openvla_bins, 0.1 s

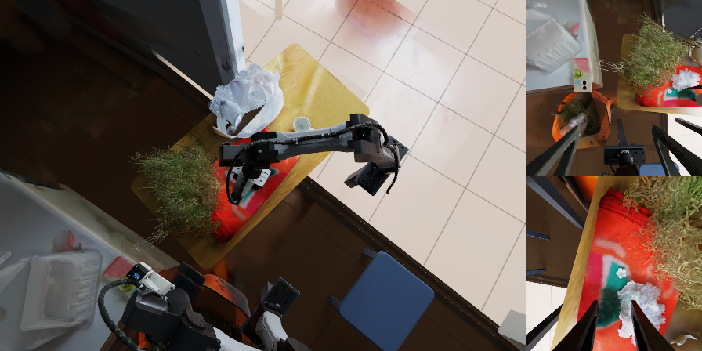R -51 29 1002, -19 49 85, -88 -47 7, 43. L -217 253 758, -35 -14 92, 64 -75 13, 93. Camera 1089, 0 -16 -99

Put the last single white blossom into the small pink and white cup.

125 132 136 128 128 128 120 128 128 128 128 128 128 255
